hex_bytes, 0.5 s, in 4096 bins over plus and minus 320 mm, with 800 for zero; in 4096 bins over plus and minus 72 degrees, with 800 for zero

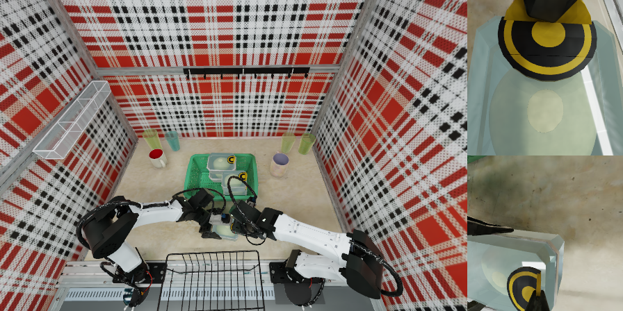R 15 779 273, -33 90 28, 91 38 -17, 2. L -64 839 285, 63 76 -16, -19 -5 -98, 79. Camera 866, -1 76 65, 100 1 0

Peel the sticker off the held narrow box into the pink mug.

82C79F6FD7F27F67F7FFF80E8098007FA80E80B47B
